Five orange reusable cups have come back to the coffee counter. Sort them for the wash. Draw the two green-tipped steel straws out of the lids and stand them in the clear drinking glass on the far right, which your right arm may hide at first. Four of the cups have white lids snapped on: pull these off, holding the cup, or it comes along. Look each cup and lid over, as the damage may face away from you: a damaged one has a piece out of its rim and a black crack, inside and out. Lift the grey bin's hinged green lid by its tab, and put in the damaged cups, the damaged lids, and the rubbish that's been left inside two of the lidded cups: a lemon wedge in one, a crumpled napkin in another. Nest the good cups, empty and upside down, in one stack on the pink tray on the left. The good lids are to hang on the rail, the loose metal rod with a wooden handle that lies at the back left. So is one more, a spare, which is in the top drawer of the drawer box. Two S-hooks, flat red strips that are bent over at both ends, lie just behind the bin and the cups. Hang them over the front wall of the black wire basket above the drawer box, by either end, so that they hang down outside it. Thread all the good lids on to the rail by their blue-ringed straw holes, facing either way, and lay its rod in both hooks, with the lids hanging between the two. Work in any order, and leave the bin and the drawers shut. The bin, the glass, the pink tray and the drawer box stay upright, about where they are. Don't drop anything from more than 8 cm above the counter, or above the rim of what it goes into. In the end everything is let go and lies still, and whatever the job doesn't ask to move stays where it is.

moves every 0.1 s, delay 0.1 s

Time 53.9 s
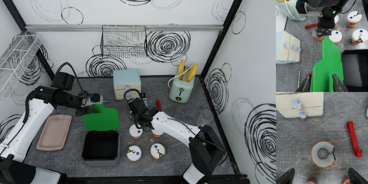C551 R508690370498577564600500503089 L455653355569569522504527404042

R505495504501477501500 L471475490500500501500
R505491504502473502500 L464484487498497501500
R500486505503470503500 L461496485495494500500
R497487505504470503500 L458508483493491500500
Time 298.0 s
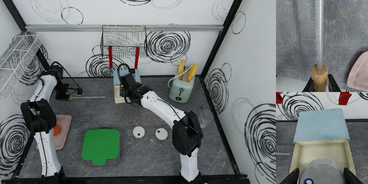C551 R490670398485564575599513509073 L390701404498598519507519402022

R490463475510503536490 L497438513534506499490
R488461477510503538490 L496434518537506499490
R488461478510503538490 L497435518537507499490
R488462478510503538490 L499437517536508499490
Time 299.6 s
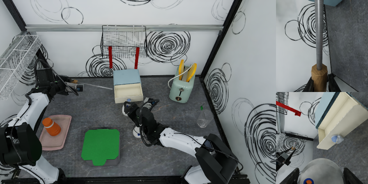C551 R490674370451530582545589495073 L410663407527554580488584448022

R499463489509503523490 L537468501516514498490
R501463488509503523490 L534469501516513498490
R501464487508504523490 L531472501515511498490
R501467484508503523490 L533474500514512498490
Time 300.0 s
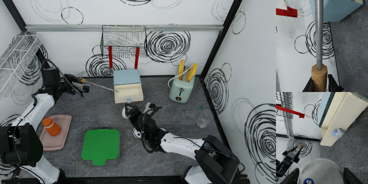C551 R490674366449521584531595494073 L422661408538547580484588455022

R501467488508503521490 L529476499512511498490
R502466491508503519490 L523477500512509498490
R502466492507503518490 L518480501511508498490
R501468491507502516490 L518481501510507498490
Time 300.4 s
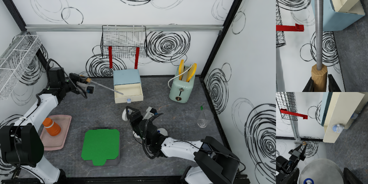C551 R490674362449515585519598494073 L430659407545543578481590461022

R502471492507502514490 L517483501509507498490
R502472493507502513490 L515485501509506498490
R502472494506501512490 L512486501508505498490
R501474493506501512490 L511487502508505498490
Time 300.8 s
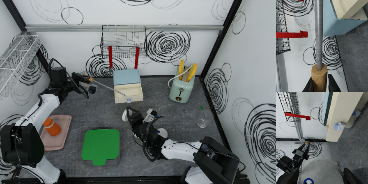C551 R490673360450510586512599495073 L434658407548541577480591464022

R501475491506501513490 L512489502507505498490
R501476490506501513490 L512489502507505498490
R501476493506501511490 L510489501507505498490
R501476496505501509490 L507488501507504498490
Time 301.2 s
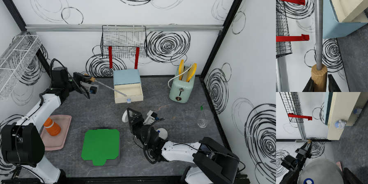C551 R490672359449507586506600495073 L436658407550540576480592465022

R501477497505501508490 L505488502507503498490
R500479497505501507490 L505489502507503499490
R500479497505500506490 L504489502507503499490
R500480497505500506490 L504489501506503499490
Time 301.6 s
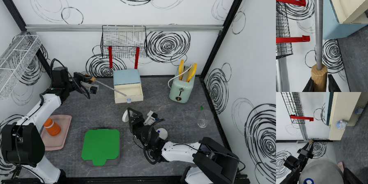C551 R490671359450505587503600496073 L437657407551540576480592466022

R500480497505500505490 L504489501506503499490
R500480497505500505490 L504489501506503499490
R500481497505500505490 L504489502506503498490
R500481497505500505490 L504489501506503498490
R500481497505500505490 L504490501506502499490
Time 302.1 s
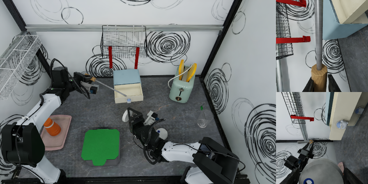C551 R490671359450505587503600496073 L437657407552539576480592467022

R500481497505500505490 L503492501505501499490
R500481497505500505490 L502493501505501499490
R500483497504500504490 L502493501504501499490
R500484497504500504490 L502493501504501499490
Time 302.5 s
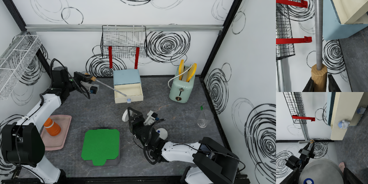C551 R490670359450504587502600497073 L437656407552538576480593468022

R500485497503500504490 L502493501504501499490
R500485497503500504490 L502493501504501499490
R500485497503500504490 L502493501504501499490
R500485497503500504490 L502493501504501499490
R500485497503500504490 L502493501504501499490
R500486498503500503490 L502494500504501499490
R500489499503500503490 L502495500
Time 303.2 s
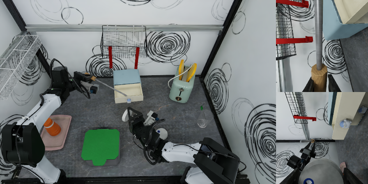C551 R490669358450502587500600498073 L437656408552536577480593470022

R500493500 L501496499
R500496500 L501495499
R499497500 L501496499
R499498500 L501497499
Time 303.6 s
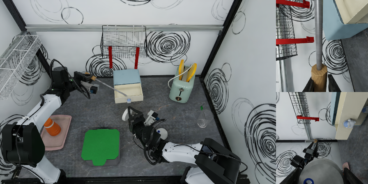C551 R490667358450500587498600499073 L438655408553535577480594471022

L501497499
L501497499
L500497499
L500497499
L500497499
L500498499
L500498499
L500498499
L500498499
R502498508500501499490 L500498499
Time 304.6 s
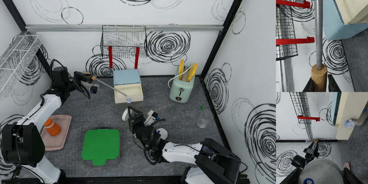C551 R490666358450499587498600500073 L438655408553535577480594472022

R505495516 L500498499
R508491527500503500490 L500498499
R509489534499504499490 L500498499
R505494526498502498490 L500498499
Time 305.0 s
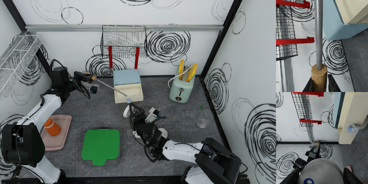C551 R493663362453497588497600502073 L438655408553535577480594472022

R502500522497501497490 L500497499
R501503520497500497490 L500497499
R501503521497500497490 L500497499
R500503516497500498490 L500497499
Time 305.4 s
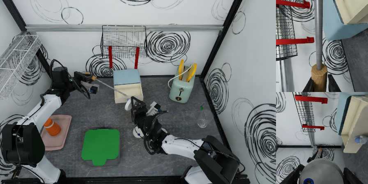C551 R494660369456497590497600502073 L438655408553535577480594472022

R496503513497500498490 L500497499
R494504512497499498490 L500497499
R493504513 L500497499
R496504510 L500497499
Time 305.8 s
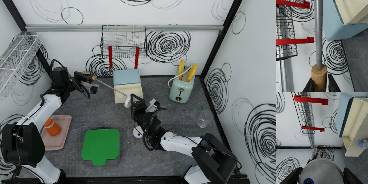C551 R494660372456497590497600502073 L438655408553535577480594472022

R495504509 L500497499
R494504508 L500497499
R492505509 L500497499
R493505507 L500498499
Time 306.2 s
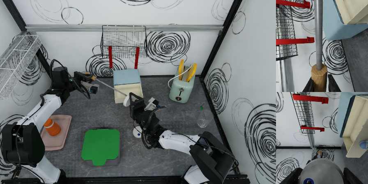C551 R492660374456498590498600501073 L438655408553535577480594472022

R495505506
R498503505
R499503505
R499504504
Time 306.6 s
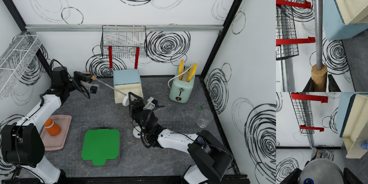C551 R491660375456498590498600501073 L438655408553534577480594472022

R499504504
R499504504
R499504504
R499504504
R499504504
R499504504
R499504504
R499503503
R499502501
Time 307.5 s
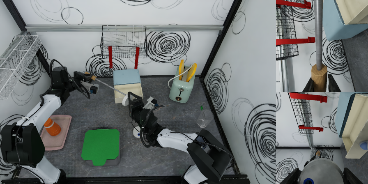C551 R491661376456499590499600500073 L438655408553534577480594472022

hold
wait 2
L504500500500501500490
L508500499500502500490
L511500498
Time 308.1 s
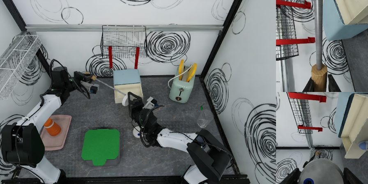C551 R490661376456500590499600500073 L438655407554534577480594472022

L511500498500503500490
L507500499
L505500499
L507500499499502500490
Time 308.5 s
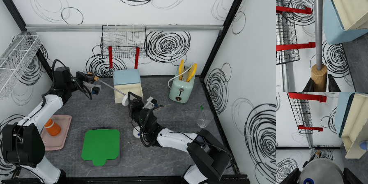C551 R490661376456500590499600499073 L441655407555534576480594473022

L508500498
L509500498
L508500498499502500490
L506500499
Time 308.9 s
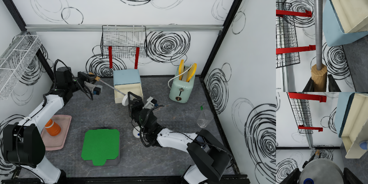C551 R490661376455500590498600499073 L444655406557534575479594473022

L503500500
hold
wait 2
R494501505
R488501510
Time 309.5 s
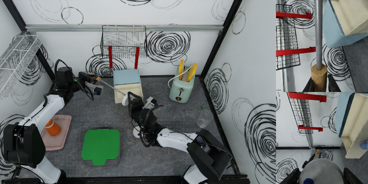C551 R490661376455500590498600499073 L445655406557534574479594473022

R488500509
R489500509
R491499507 L502498501
R490499508 L502499501
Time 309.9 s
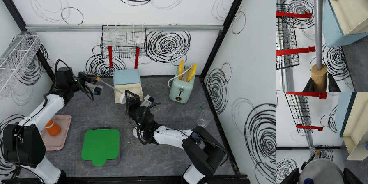C551 R486661379455500589498600499073 L445655406557535574478594472022

R491501507
R494502505
R494502505
R495502505
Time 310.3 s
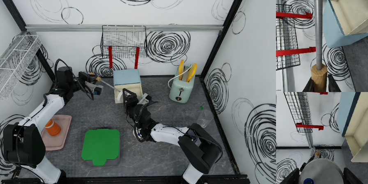C551 R483660381454499589498600500073 L445654406557535574479594473022

R494502506
R495502505
R497503503
R499503502
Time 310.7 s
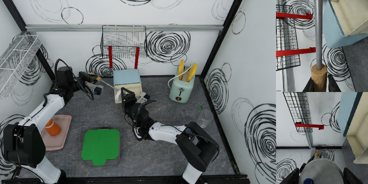C551 R481660382454499589498600500073 L445654406558535574479594472022

R500503501
R500502501
R501502501
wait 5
R500501500500502500518
R500501500500501500518
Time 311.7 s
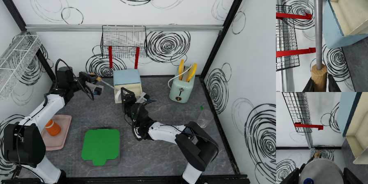C551 R481660383455500589498600500074 L445655406558535574479594472022

R500501500500501500513
hold
R499498499
R498498499
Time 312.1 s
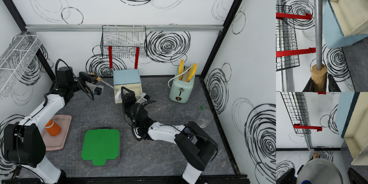C551 R482661383457501590499600499089 L445655406558535574479594472022

R498498499
R498497499
R505497494
R513497490
R525498481
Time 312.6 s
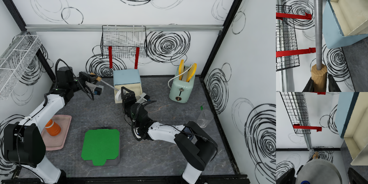C551 R482662383457501590499600499089 L445655406558535574479594472022

R534495473
R529494477
R529492478502499502500
R531494476502498502500
